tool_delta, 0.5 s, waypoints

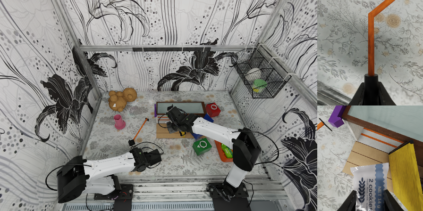R 82 768 476, -20 85 49, 93 1 36, 40. L -124 829 291, -22 87 44, 91 2 42, 17. Camera 908, 0 77 64, 100 0 0

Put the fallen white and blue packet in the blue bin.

R505565457472499547498 L499500500500500501483
